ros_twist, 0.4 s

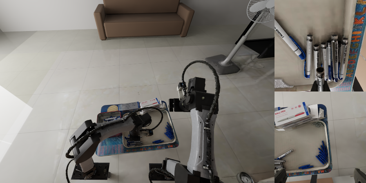R 275 -274 312, 48 0 -88, 1 -100 0, 93. L 185 -31 65, -2 3 -100, -100 -3 2, 8. Camera -53 -47 824, 64 0 -76, 1 -100 1

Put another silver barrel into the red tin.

right_twist: {linear: {x: 0.000, y: 0.000, z: 0.000}, angular: {x: 0.00, y: 0.00, z: 0.00}}
right_gripper: {position: 0.093}
left_twist: {linear: {x: 0.001, y: -0.001, z: 0.002}, angular: {x: -0.01, y: -0.01, z: 0.00}}
left_gripper: {position: 0.005}
